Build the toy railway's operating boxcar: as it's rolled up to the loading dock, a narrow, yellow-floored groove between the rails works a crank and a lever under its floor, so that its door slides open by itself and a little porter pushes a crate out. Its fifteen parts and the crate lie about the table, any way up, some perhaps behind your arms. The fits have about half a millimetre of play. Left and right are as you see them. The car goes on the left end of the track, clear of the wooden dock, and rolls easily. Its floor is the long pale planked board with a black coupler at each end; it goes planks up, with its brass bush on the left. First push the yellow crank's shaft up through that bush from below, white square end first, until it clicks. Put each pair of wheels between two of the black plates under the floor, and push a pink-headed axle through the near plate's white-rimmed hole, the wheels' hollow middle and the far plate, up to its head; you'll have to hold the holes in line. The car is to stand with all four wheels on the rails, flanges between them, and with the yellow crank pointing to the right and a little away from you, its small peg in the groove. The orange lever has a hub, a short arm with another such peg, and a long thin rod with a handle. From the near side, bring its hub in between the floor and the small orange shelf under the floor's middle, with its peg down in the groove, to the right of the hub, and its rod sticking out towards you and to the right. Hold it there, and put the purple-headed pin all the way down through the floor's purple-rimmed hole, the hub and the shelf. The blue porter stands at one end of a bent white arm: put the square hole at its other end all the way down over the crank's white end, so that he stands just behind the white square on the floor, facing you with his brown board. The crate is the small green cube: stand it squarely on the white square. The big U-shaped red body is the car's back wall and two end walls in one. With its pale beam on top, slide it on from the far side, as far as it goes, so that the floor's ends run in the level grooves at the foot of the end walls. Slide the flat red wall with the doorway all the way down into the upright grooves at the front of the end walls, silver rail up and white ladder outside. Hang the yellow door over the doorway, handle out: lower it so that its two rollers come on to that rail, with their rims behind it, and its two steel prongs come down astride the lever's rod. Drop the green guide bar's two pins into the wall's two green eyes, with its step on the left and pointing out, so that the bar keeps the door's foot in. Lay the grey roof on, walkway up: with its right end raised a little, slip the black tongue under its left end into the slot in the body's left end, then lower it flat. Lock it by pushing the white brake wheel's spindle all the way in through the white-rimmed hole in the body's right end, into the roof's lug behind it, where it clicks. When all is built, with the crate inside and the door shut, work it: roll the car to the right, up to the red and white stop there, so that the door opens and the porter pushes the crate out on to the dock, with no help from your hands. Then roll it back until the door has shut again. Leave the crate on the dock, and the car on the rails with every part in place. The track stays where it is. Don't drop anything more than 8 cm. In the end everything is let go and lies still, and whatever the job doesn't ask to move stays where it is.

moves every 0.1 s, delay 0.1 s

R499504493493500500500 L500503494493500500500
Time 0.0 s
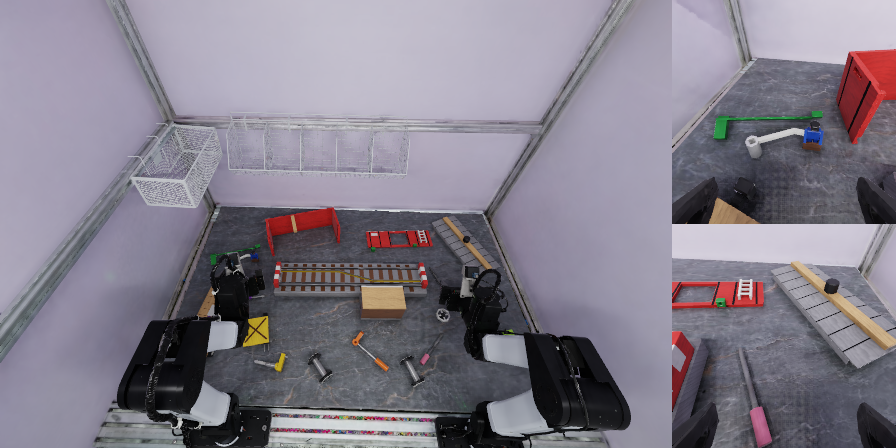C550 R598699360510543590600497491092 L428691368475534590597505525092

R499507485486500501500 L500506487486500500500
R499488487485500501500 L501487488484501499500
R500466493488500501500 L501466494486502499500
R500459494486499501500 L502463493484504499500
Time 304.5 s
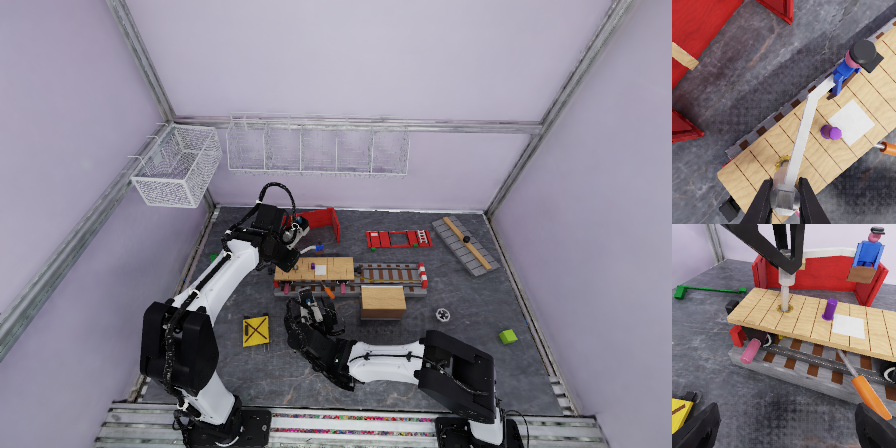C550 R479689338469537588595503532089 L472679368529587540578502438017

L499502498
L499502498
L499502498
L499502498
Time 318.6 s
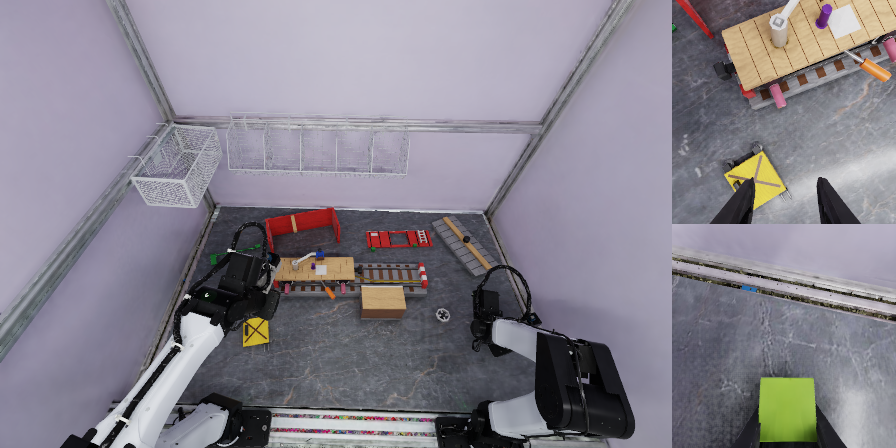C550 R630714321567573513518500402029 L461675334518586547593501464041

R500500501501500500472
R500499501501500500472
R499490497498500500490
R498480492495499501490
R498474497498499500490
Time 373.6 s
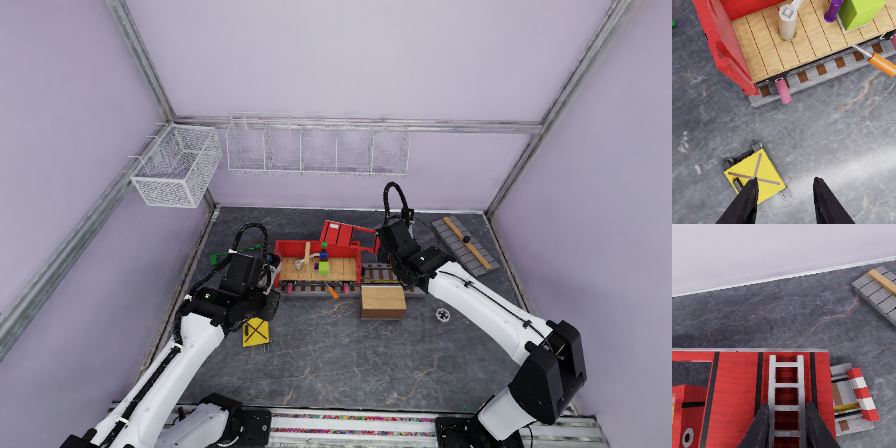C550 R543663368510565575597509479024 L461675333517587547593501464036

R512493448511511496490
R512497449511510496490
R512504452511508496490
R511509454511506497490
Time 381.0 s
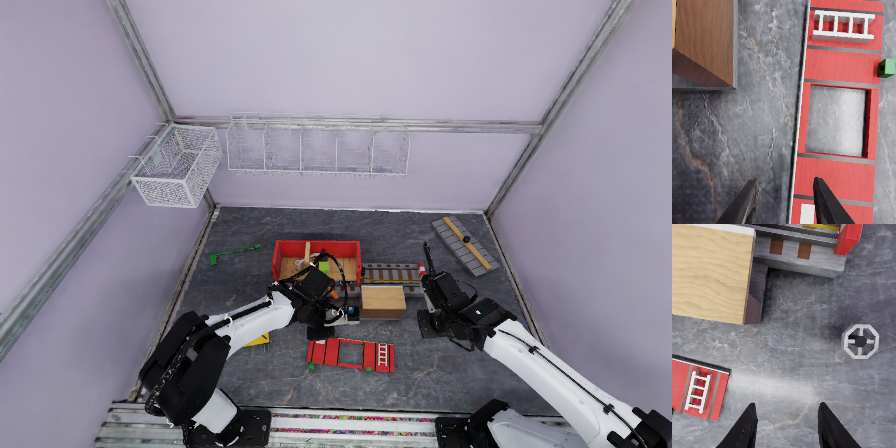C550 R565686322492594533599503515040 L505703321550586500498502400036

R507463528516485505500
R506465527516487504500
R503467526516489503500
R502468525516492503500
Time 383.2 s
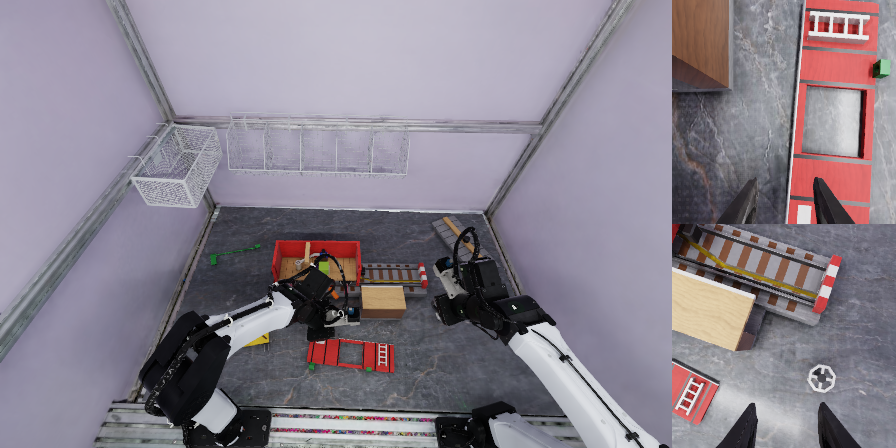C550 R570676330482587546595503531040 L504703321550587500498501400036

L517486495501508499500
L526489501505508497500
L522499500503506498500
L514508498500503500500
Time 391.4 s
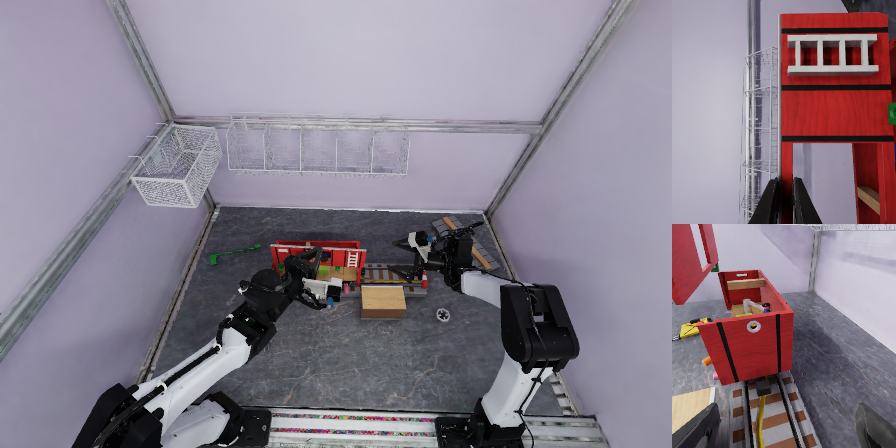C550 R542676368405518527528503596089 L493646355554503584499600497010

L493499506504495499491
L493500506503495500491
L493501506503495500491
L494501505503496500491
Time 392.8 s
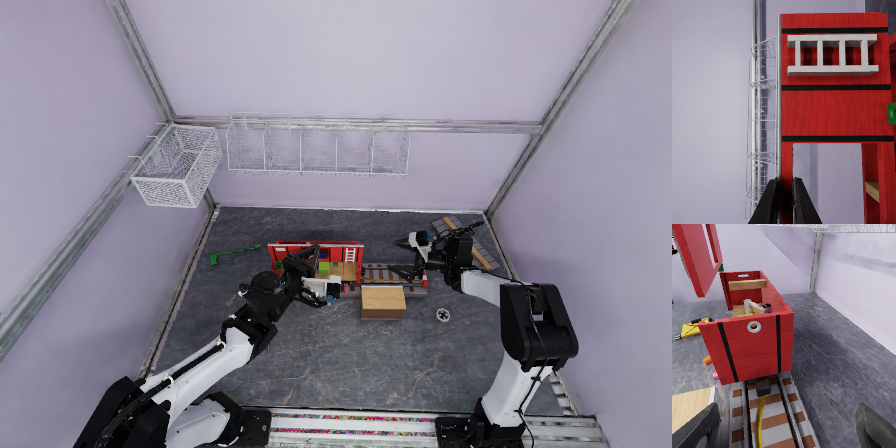C550 R542676368405517526527503596089 L492646357550499586500600501010

L499514500500500500491
L499520499498500500491
L500513499
L500506499
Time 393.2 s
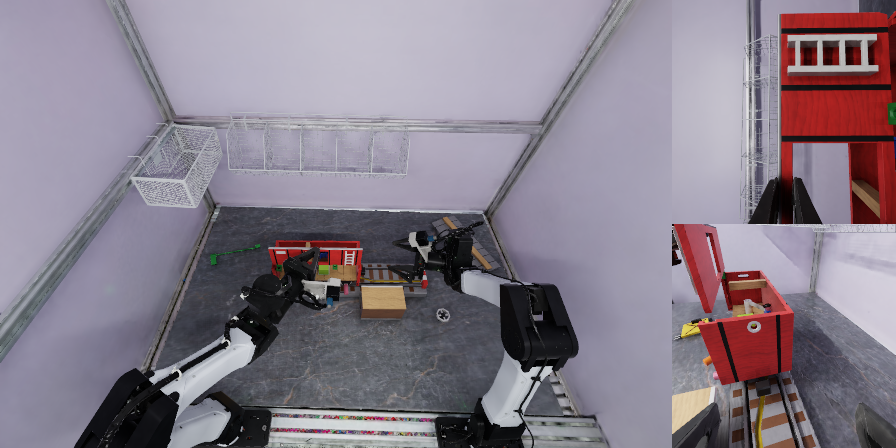C550 R542676368405517526527503596089 L491651357550500587499600500010

hold
L500498499
hold
hold
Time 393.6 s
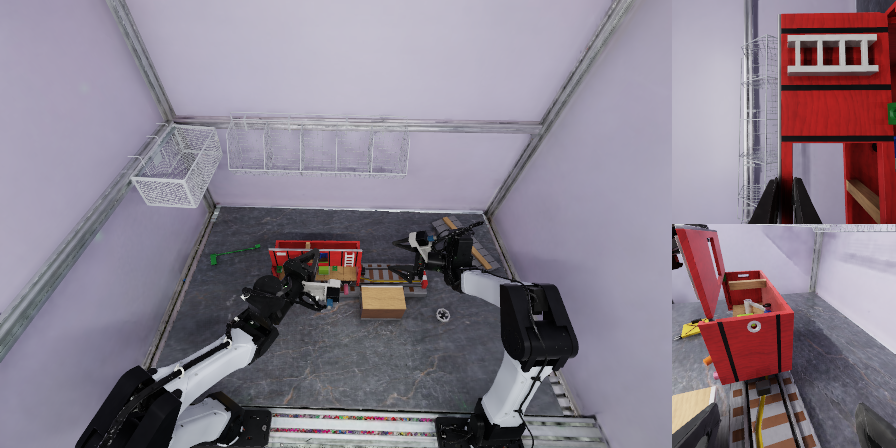C550 R542676368405517526527503596089 L491651357550500587500600500010

hold
hold
hold
hold
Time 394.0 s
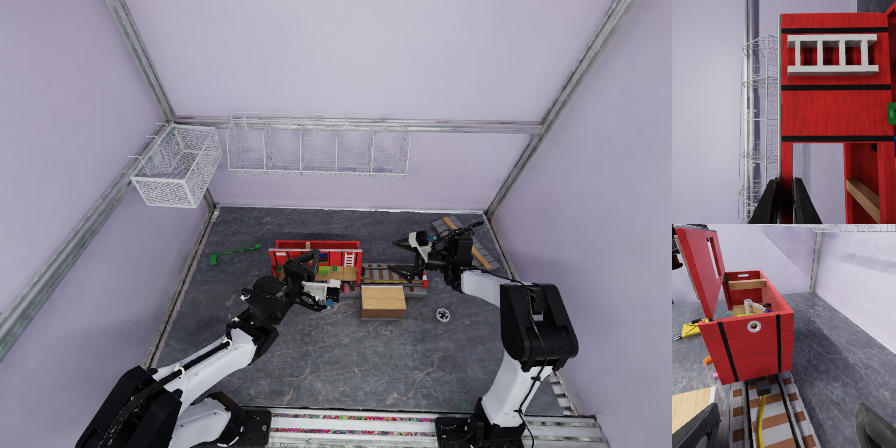C550 R542676368405517526527503596089 L491652357550500587500600500010

hold
hold
L500499500501500500491
L500499500502500500491
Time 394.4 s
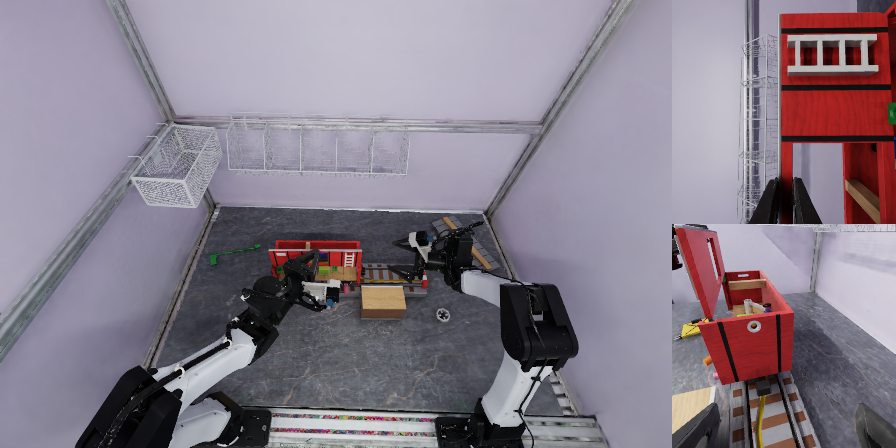C550 R542676368405517526527503596089 L491652357550500587500600500010

L500501500
L500504500
L501506500
L501507500
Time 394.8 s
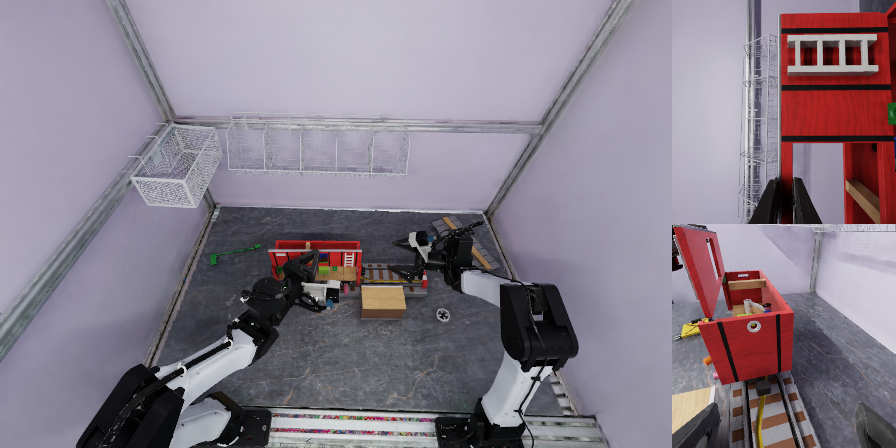C550 R542676368405517526527503596089 L491652357550499587501600501010

L501508500
L501509500
L501506500
L501503500
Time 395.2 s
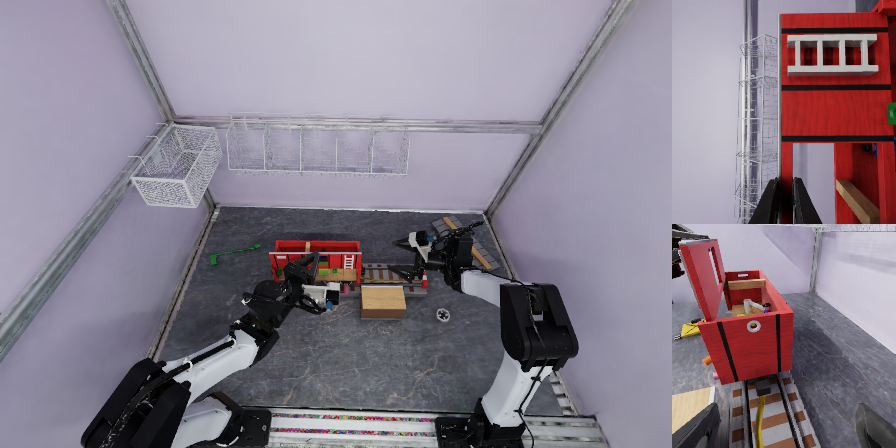C550 R542676368405517526527503596089 L491655357550499587501600501010

hold
hold
hold
hold
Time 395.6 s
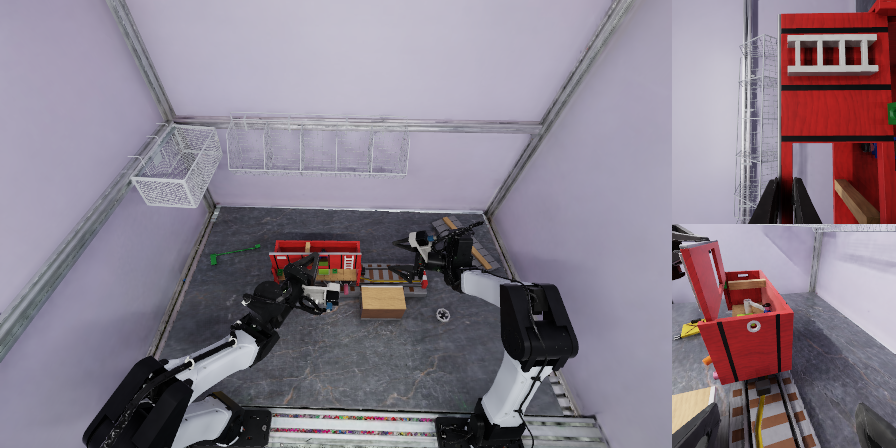C550 R542676368405517526527503596089 L491655357550498587501600501010

L501503500501500500491
L501504500503500499491
L501510500
L501513499
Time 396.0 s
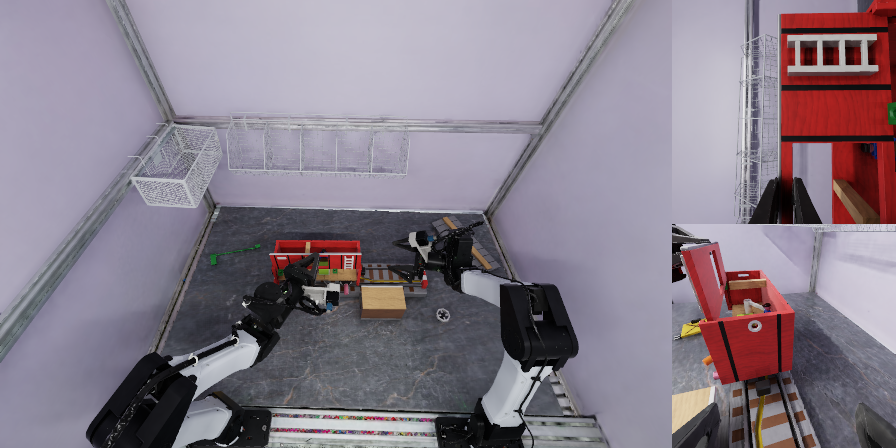C550 R542676368405517526527503596089 L491656357550497587502600502010

L501513499502500500507
L502511499
L502509500503500500514
L501509500
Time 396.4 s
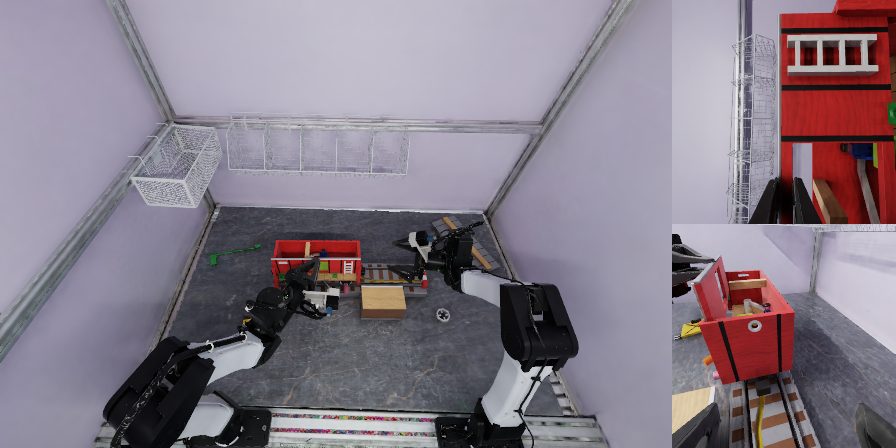C550 R542676368405517526527503596089 L491663357550498587501600502012

L501509499503500500496
L501510499503500500490
L502513499502500500495
L502514499
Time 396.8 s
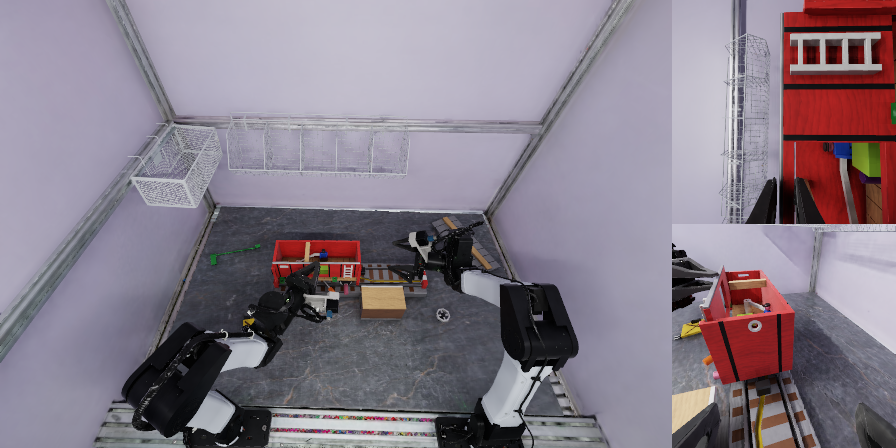C550 R542676368405517526527503596089 L491669357550498587501600502012

L502512499501500500500
L501510499
L501508499501500500500
L501510499500500501500
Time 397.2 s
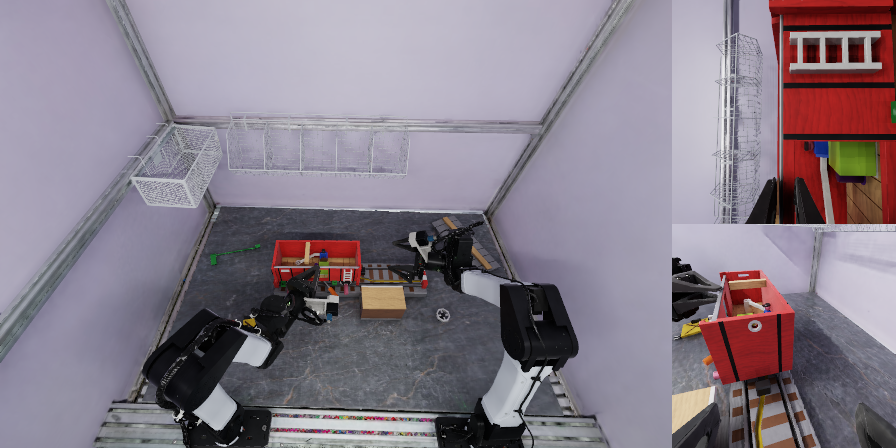C550 R542676368405517526527503596089 L491673357549498587501600502012

L501509499
L501508499
L502508499497500502500
L502509499497500502500
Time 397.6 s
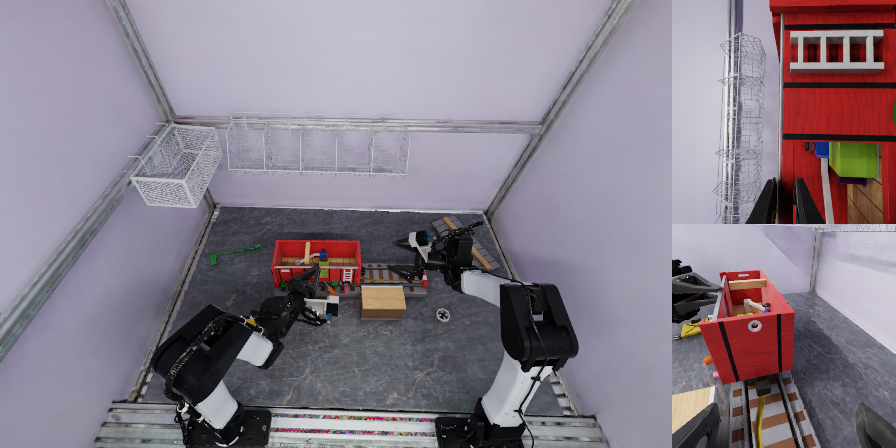C550 R542676368405517526527503596089 L491673358549496587502600504012

L502509499497500502500
L501510499497500502500
L502509499497500502500
L501509499497501502500
L501507499498501502500
L501503500
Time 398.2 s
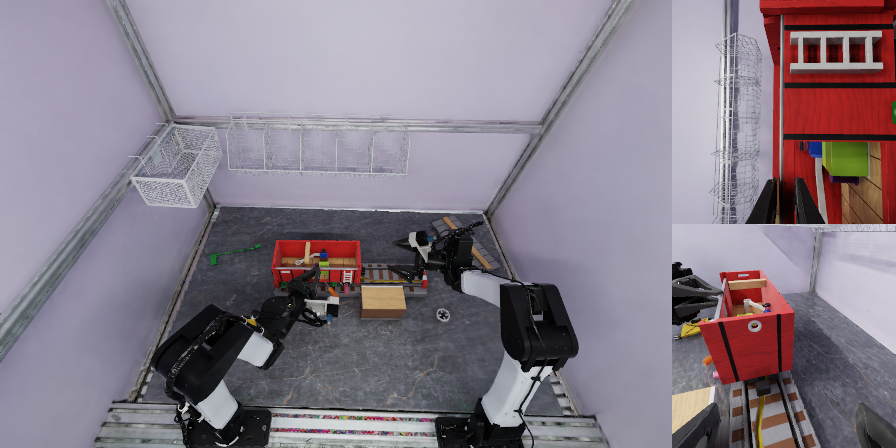C550 R542676368405517526527503596089 L491675357549498587501600502012

hold
hold
hold
L500500500500500500518
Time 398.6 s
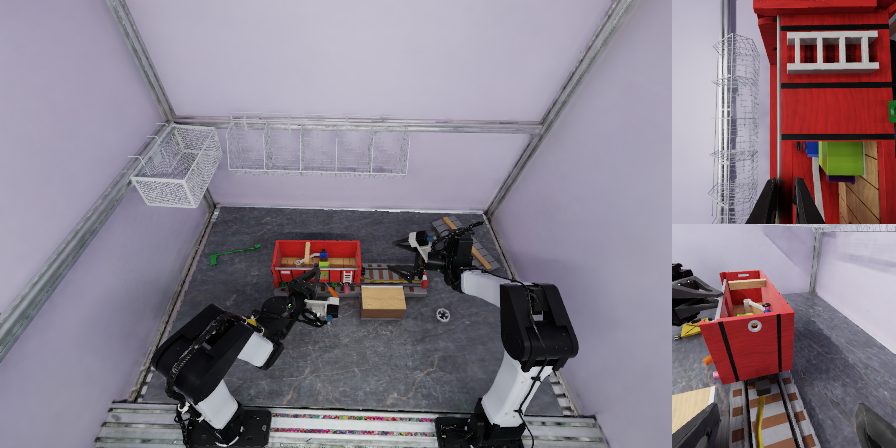C550 R542676368405517526527503596089 L491675357549499587500600501012

L500500500500500500518
L500500500500500500510
hold
hold
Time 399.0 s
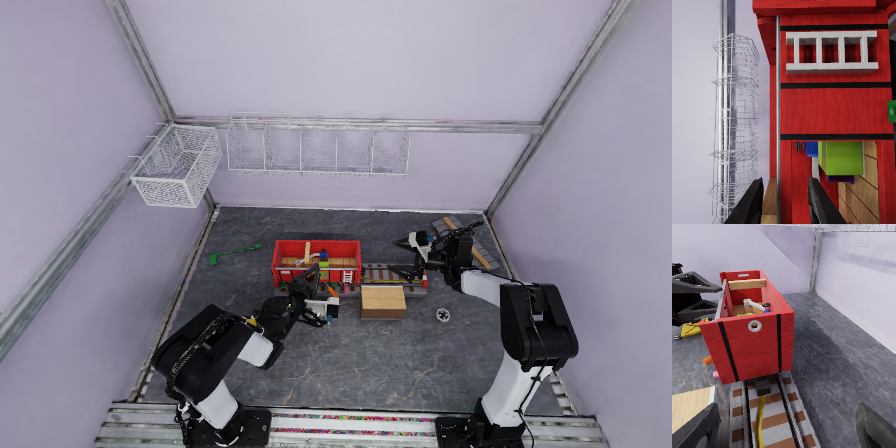C550 R542676368405517526527503596089 L491675357549499587500600501030

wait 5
L497499494
L494499488
L490503481498500501500
L489502478498500501500
L489503481496499502500
L491506485492499503500
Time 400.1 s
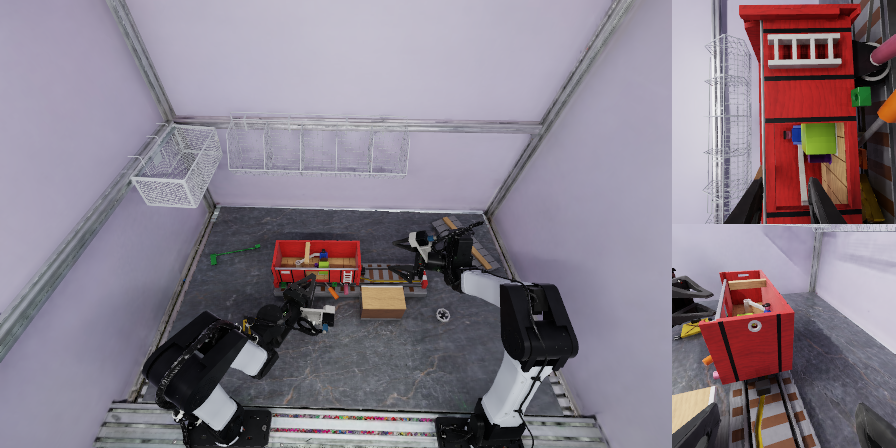C550 R542676368405517526527503596089 L488678352549504587497600497030

L492501491489499502500
L492497494486498501500
L489500496480496498500
L485504499475493496500
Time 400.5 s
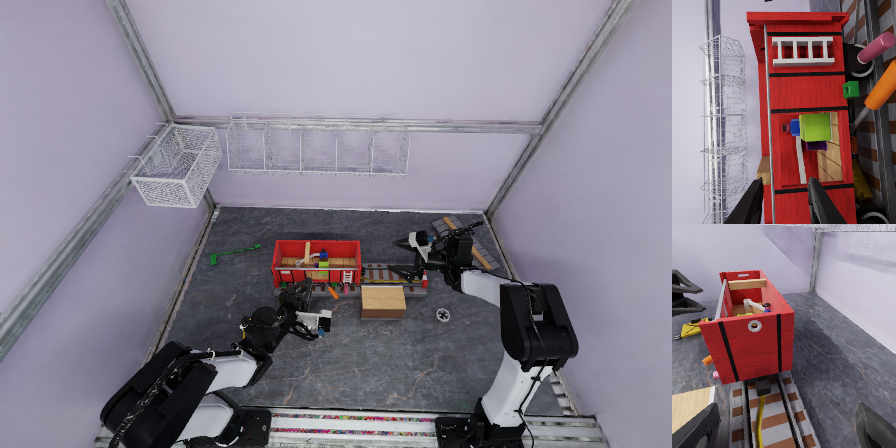C550 R542676368405517526527503596089 L486676348549510586495599491030

L477513499469489493500
L472522496464486491500
L467529491459482488500
L464531487457479485500
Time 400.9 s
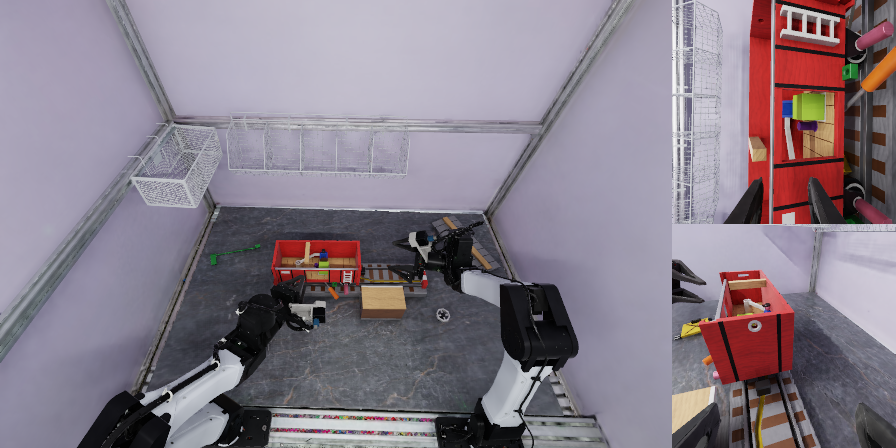C550 R542676368405517526527503596089 L480676348542529586503594467030

L461531481457474483500
L460530477457471482500
L462528472458469482505
L463525469460466482505
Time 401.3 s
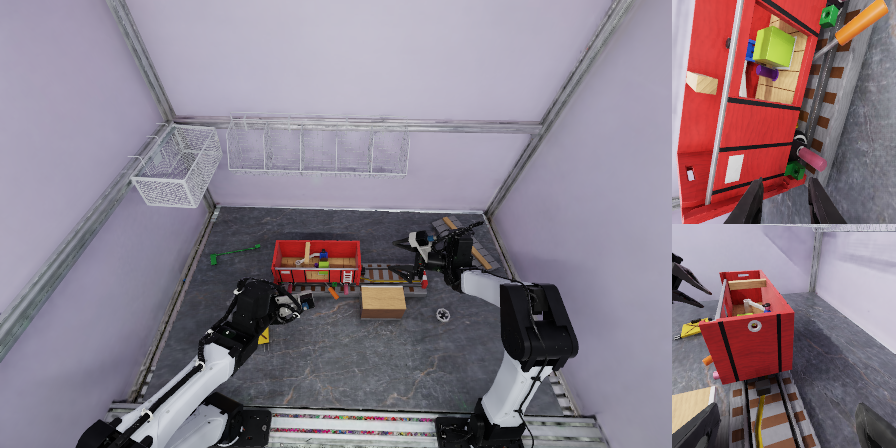C550 R542676368405517526527503596089 L468684345527558577526572436031

L465522466461464482500
L466522463462463483500
L468519461463461485500
L472516460464461486500
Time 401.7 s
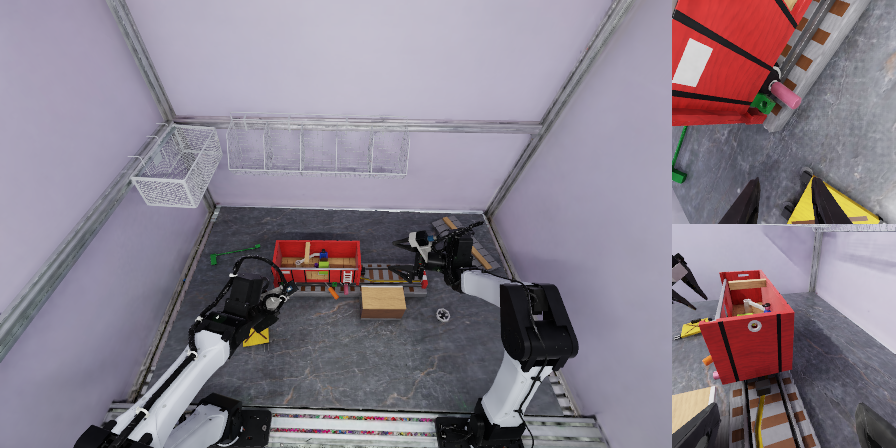C550 R542676368405517526527503596089 L456691338512581558558541430034

L475511459465459487500
L476508459466458488500
L479505460467457490500
L481503461468457492500
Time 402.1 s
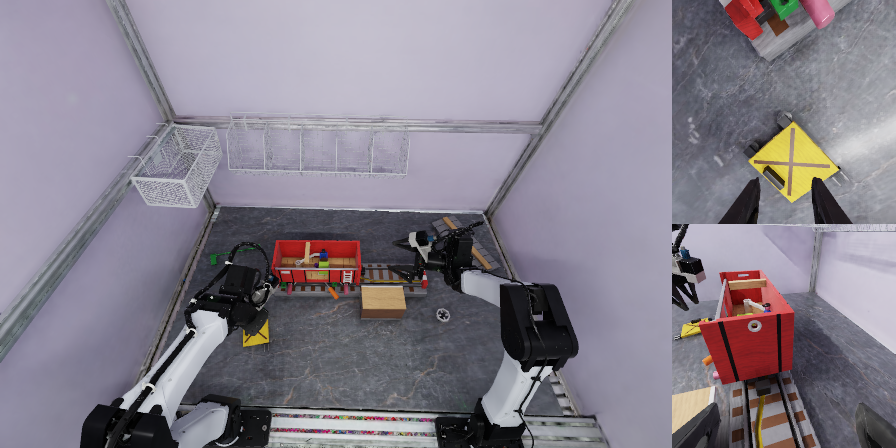C550 R542676368405517526527503596089 L446695328502595530586514450034

L483501467469456494500
L483499472470456495500
L485502487475460497500
L486505498480464498500
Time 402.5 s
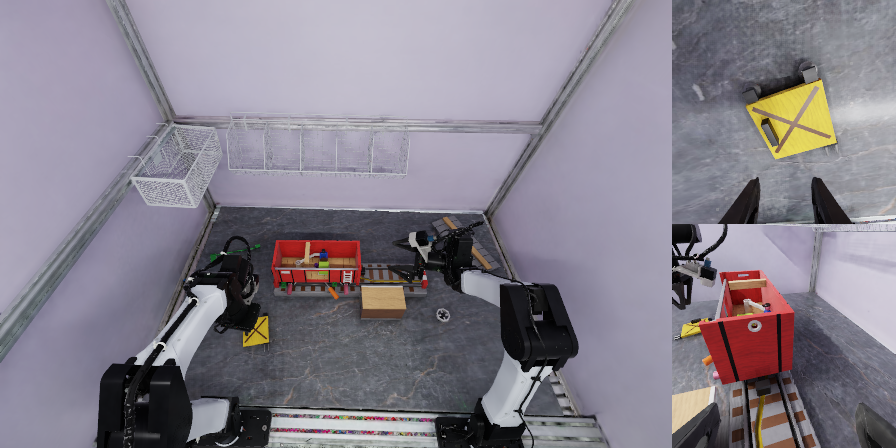C550 R542676368405517526527503596089 L440697322499600502599501488034

L492506503486474499500
L495505504490482499500
L498500500493490499500
L499496497495494499500
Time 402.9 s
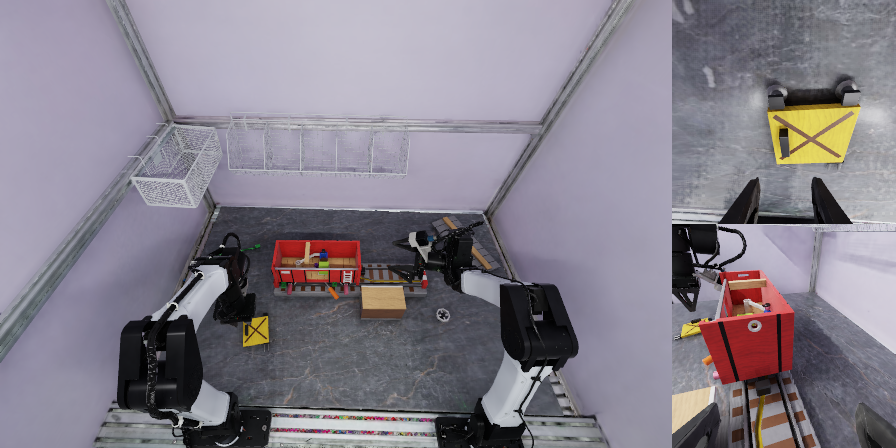C550 R542676368405517526527503596089 L437701325500599488599501511034

L500494494497496499500
L500493493497497499500
L500494493497497499500
L500494495498498500500
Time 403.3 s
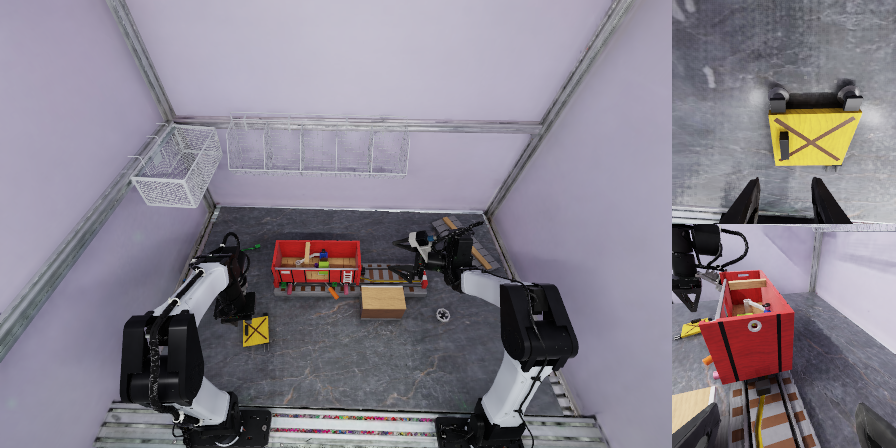C550 R542676368405517526527503596089 L437701325501599487599501514034

L500496497
L500497498
L500498499
L500498501
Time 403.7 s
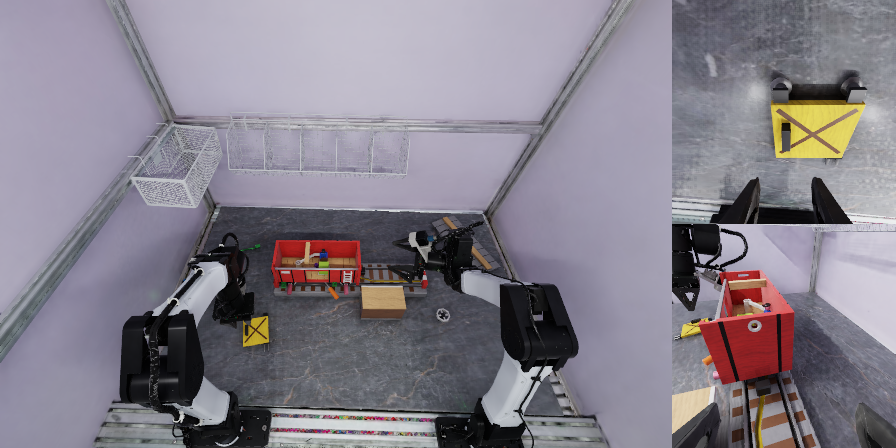C550 R542676368405517526527503596089 L437700324501599484599501516034

L500498501
L500498501
hold
hold
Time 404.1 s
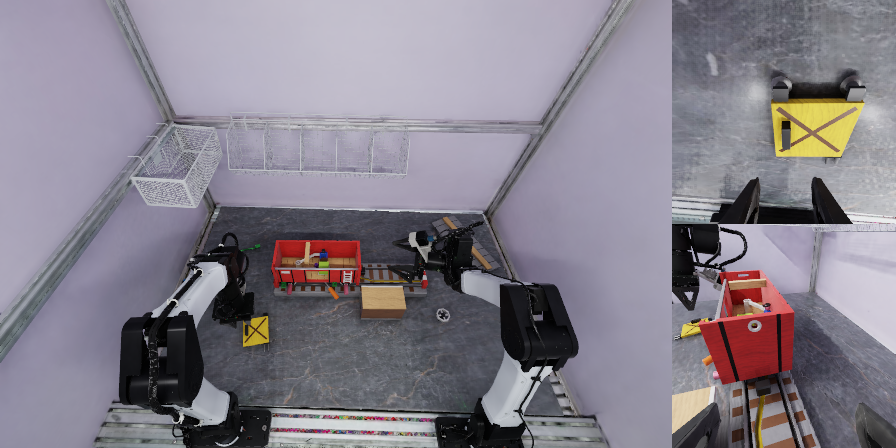C550 R542676368405517526527503596089 L437699324501599485599501516034

hold
hold
L500511504502500500508
L501522508504500500508
L501531504503500500505
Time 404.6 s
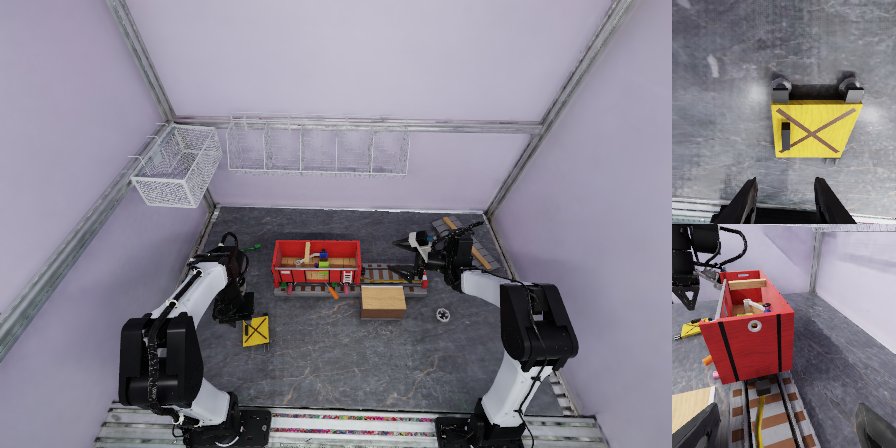C550 R542676368405517526527503596089 L437700325501599487599501516040

L502536498
L502532493497500499500
L502528491496500499500
L502519493496500499500
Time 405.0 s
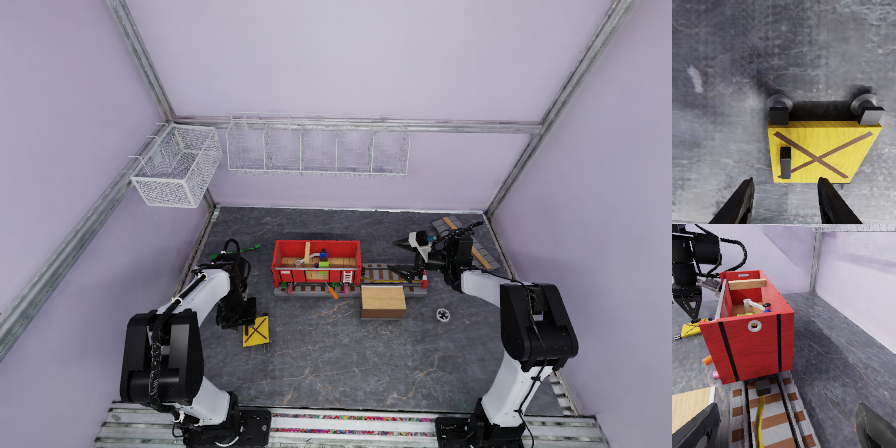C550 R542676368405517526527503596089 L437707324501599488599501516042

L502514494497500499500
L502511495
L502510495
L502510494497500499500
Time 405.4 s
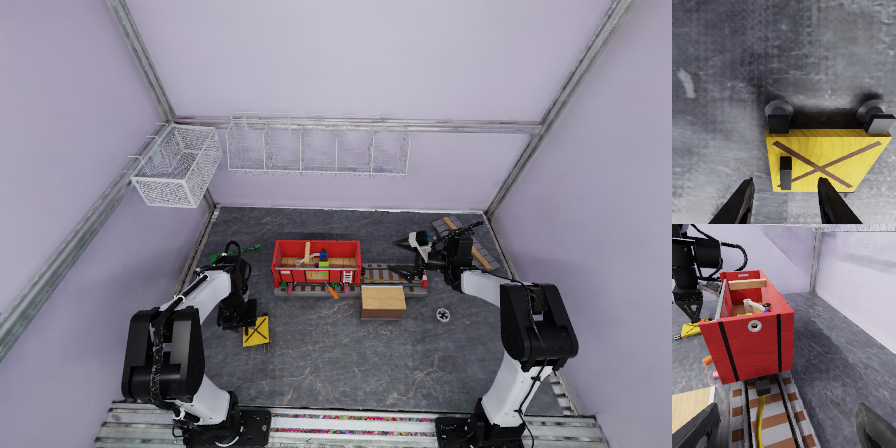C550 R542676368405517526527503596089 L437709324501599488599501516042

L502510493497500499500
L502508494497500499500
L501505497
hold
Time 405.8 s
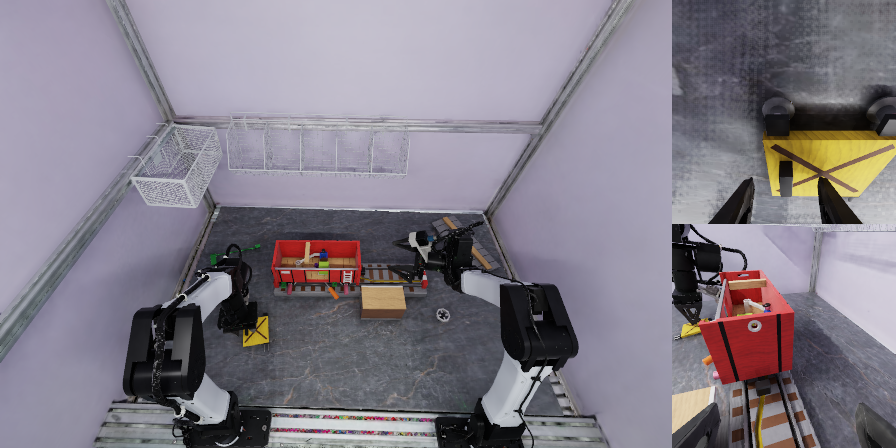C550 R542676368405517526527503596089 L437711322502599485599501516042

hold
hold
hold
hold
L500500499500501500460
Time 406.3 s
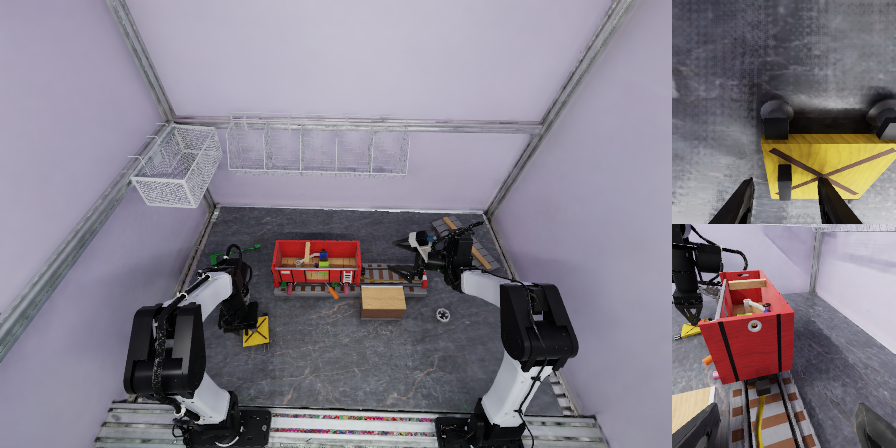C550 R542676368405517526527503596089 L437711323502599485599500516042

L500500499500501500460
L500500499500501500480
L500500499500500500493
L500500499500500500493
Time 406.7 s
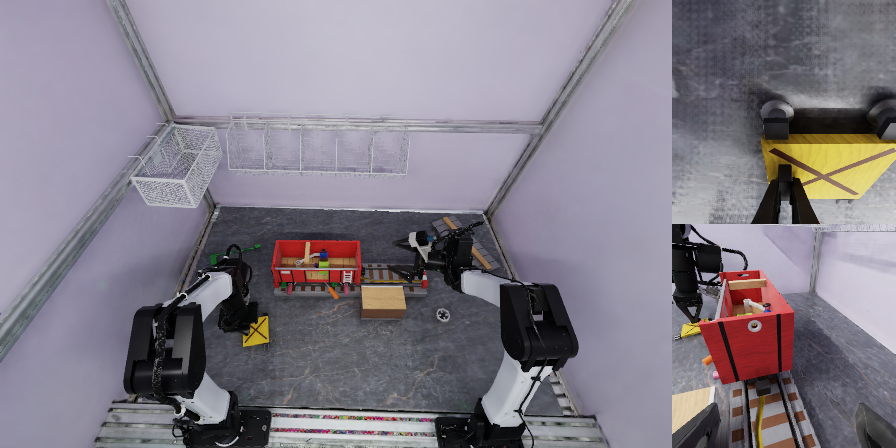C550 R542676368405517526527503596089 L437712323502599485599500516008

L500500499500500500493
L501487495498500500493
L501475491496500499493
L500470496498500500493
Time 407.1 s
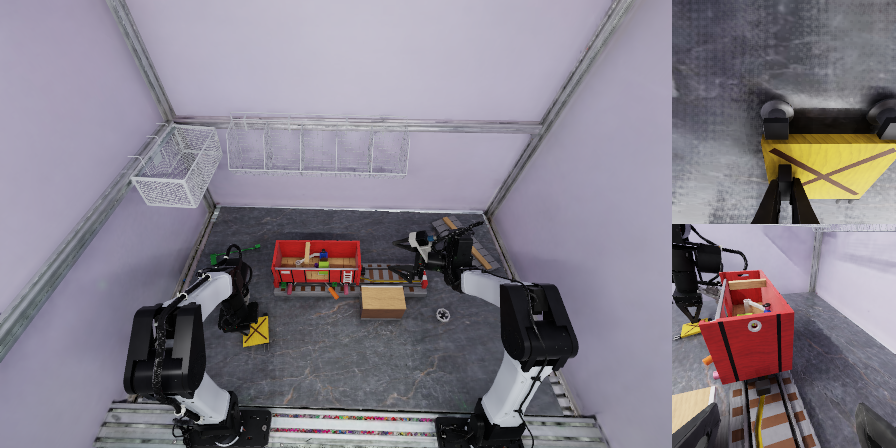C550 R542676368405517526527503596089 L437711322502599484599501516008

L499469506503499500493
L499477509505500500493
L500485506503500500493
L500489503
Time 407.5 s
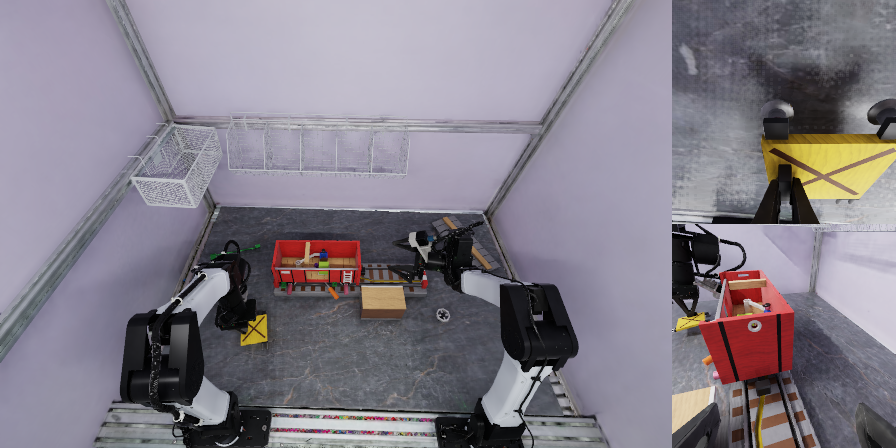C550 R542676368405517526527503596089 L437706321502599484599501516008

L500490504
L500490506
L500490506
L500491506
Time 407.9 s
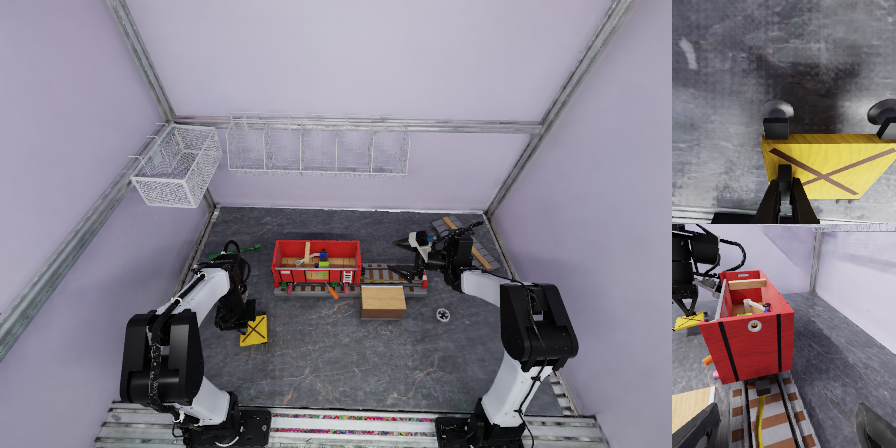C550 R542676368405517526527503596089 L437705321502599483599501516008

L500494503
L500497501
hold
hold
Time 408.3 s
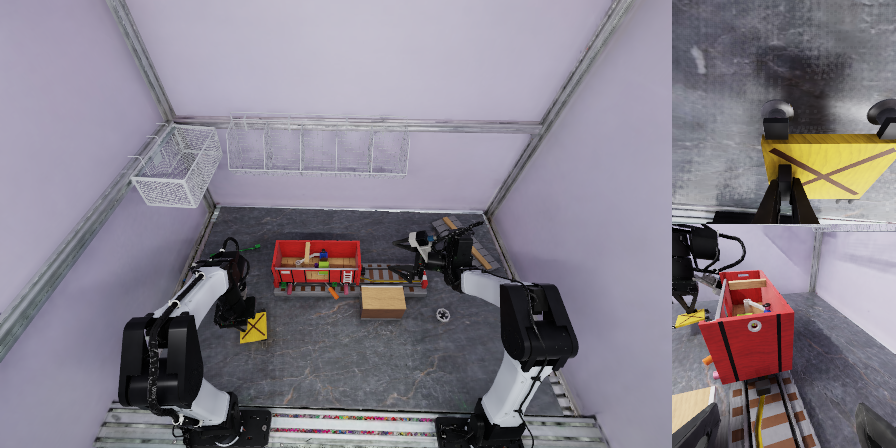C550 R542676368405517526527503596089 L438703322502599485599500516008

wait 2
R498493493495502498500 L500488494500501501493
R496486485489505496500 L501476486499502502493
R483473472486512491500 L502460496509506508493
R471460461487519487500 L503450508519510514493
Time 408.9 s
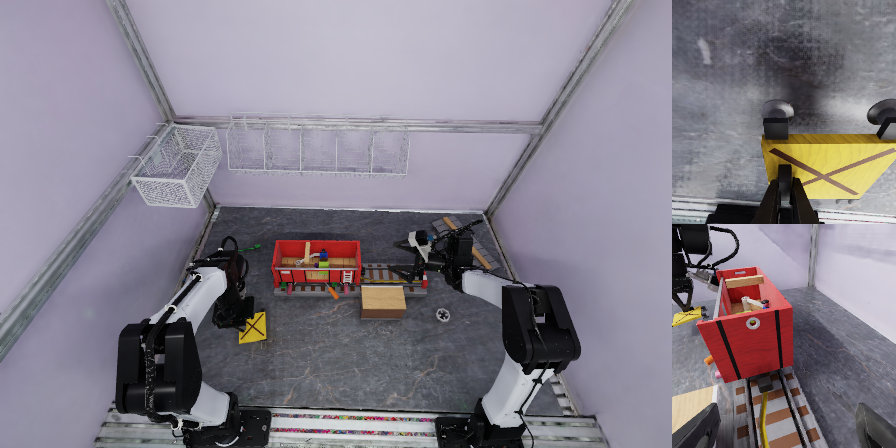C550 R542676367407521529531508595089 L438699321502599487599500516008

R462472451487523485500 L507450521527512517493
R466492453485528484500 L507454529531511519493
R481519461483534484500 L510460535533509518493
R493532469483538484500 L513462542536507517493
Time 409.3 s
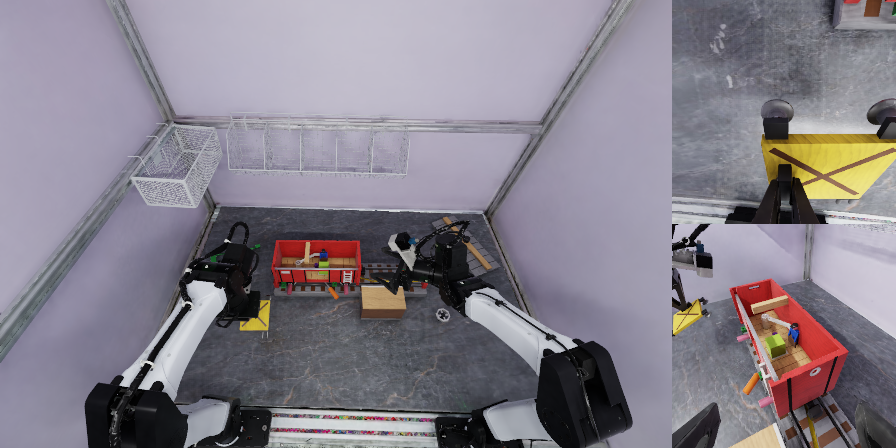C550 R526663351415535540545509589089 L443682326491598515600509501008

R504532473488540487500 L519460548540505514493
R511526477494540490500 L523458550542503511493
R516520480500541494500 L530457548544501506493
R518515483504541497500 L535456547546499502493
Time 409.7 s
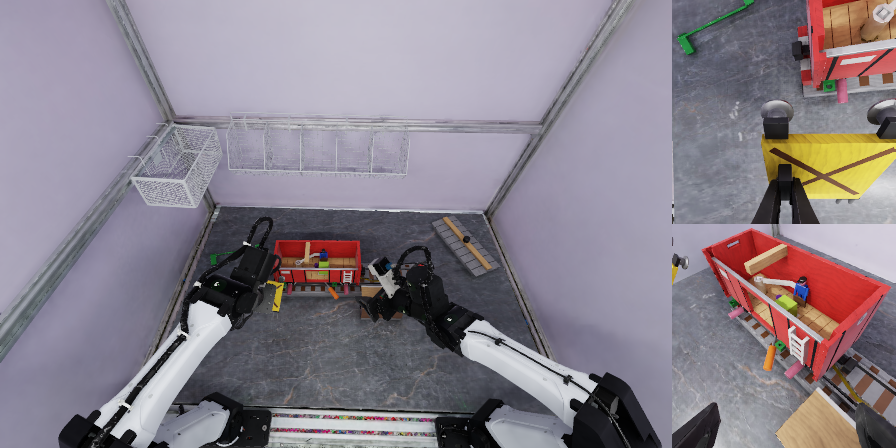C550 R521673338436552556570511571089 L453670336487585550598520492008

R519509485510541503500 L540457542546497496493
R519502488515541509500 L543457538545496492493
R514507487518538514500 L542462530542495488493
R509512486518535518500 L541467524539494485493
